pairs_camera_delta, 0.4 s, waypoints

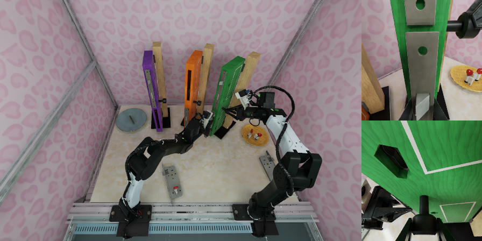R 264 -52 818, -74 -12 66, 66 -34 67, 30. L 174 0 875, 69 -49 53, 72 54 -43, 20. Camera 883, 0 -63 -78

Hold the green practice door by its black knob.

R: position x=-3 y=+0 z=+3 rotation rx=-0.4 ry=-0.2 rz=-0.4 grip=-30 | L: position x=+5 y=-3 z=+6 rotation rx=+3.7 ry=+3.2 rz=-1.3 grip=-20
